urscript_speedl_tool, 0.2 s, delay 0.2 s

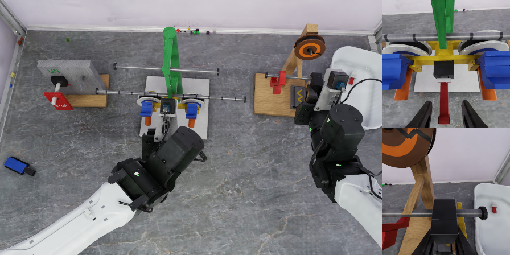R 296 652 325, 9 33 94, 100 -1 -9, 22. L -51 668 226, 4 67 74, 100 2 -6, 38. Camera 817, 0 94 33, 100 0 0

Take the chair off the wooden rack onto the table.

speedl(in_tool([-0.025, -0.009, -0.067, -0.01, -0.10, 0.00]), a=5) # right
rq_move(225) # right
speedl(in_tool([0.021, 0.017, -0.132, -0.22, 0.10, 0.13]), a=5) # left
rq_move(149) # left
